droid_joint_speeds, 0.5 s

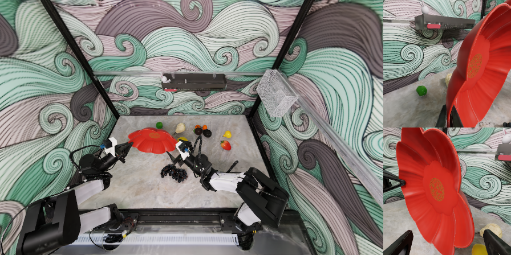R joints 48 91 32 62 0 -6, 300 26 223, 67 74 6, 73 -68 11, 87. L joints 19 73 17 62 58 -3, 320 260 223, 77 -64 5, -64 -77 -3, 5. Camera -58 -62 799, 65 0 -76, 0 -100 0

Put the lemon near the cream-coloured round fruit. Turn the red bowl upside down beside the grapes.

[-0.26, -0.60, -0.05, -0.92, -0.38, -0.14, 0.00, 0.01, -0.14, 0.07, -0.25, 0.01, 0.49, 1.00]
